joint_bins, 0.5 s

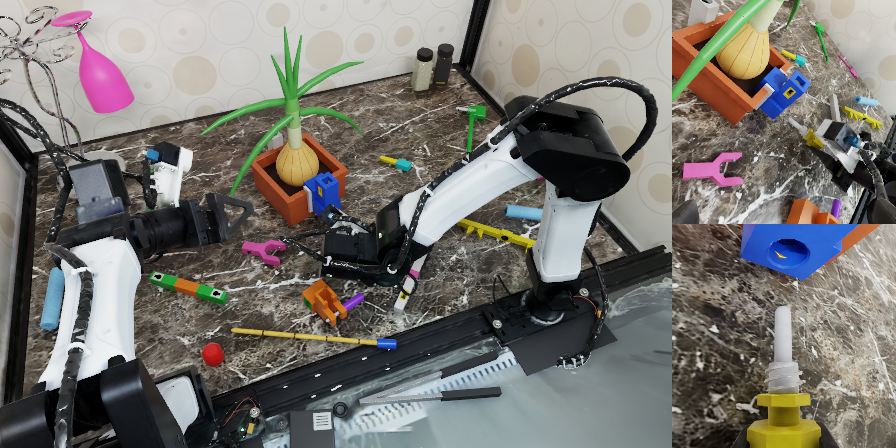R joints 70 103 51 -29 47 34, 219 -62 32, 71 -16 -68, 30 -81 51, 34. L joints 1 57 40 -33 54 6, 243 175 198, 40 -80 -45, -58 -60 55, 95. Camera -237 166 730, 59 -21 -78, -34 -94 0

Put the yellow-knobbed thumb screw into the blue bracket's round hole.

128 128 128 128 128 128 0 128 128 128 128 128 128 255
